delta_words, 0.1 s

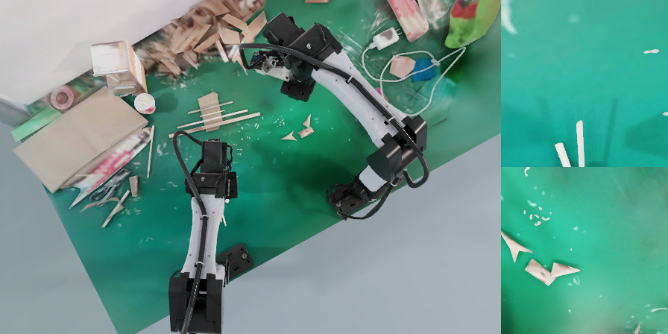R 108 1034 294, 0 100 -1, 35 0 94, 40. L -85 1174 71, 2 100 7, 100 -2 6, 27. Camera 1225, 0 99 10, 100 0 0

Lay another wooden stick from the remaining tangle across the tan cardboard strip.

R right 0 tipaway 0 open 1 L left 4 up 6 away 2 tipaway 2 ccw 2 tipleft 1 open 1
